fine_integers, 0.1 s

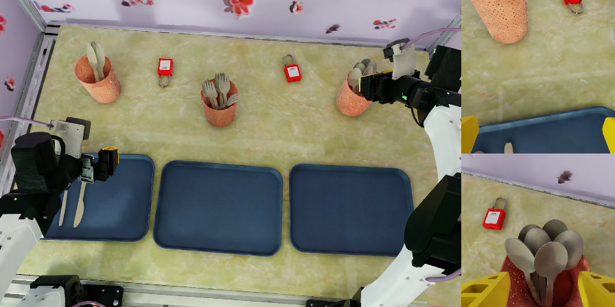R 540 -343 147, 67 36 -65, 39 -91 -10, 52. L 326 305 121, 74 -10 -67, -13 -99 0, 93. Camera 57 -23 879, 34 1 -94, 7 -100 1
53994,-34302,14720,-25999,-4723,-11587,5207,32588,30465,12127,28143,-1793,12598,9321

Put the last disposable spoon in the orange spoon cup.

52645,-34929,16698,-26013,-4817,-11670,5258,32587,30494,12126,28148,-1781,12600,9380
